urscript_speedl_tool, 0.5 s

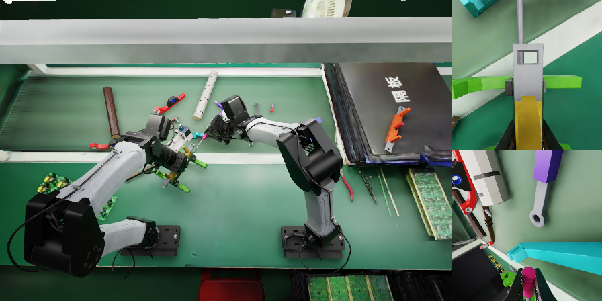R -82 730 376, -73 66 18, 57 73 -38, 14. L -165 699 240, 29 95 11, 85 -21 -49, 26. Camera 773, -1 92 38, 100 2 0

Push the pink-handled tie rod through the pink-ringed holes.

speedl(in_tool([-0.026, 0.000, 0.001, -0.01, 0.07, -0.03]), a=5) # right
rq_move(255) # right
speedl(in_tool([0.000, -0.001, -0.002, 0.00, 0.00, 0.01]), a=5) # left
rq_move(255) # left
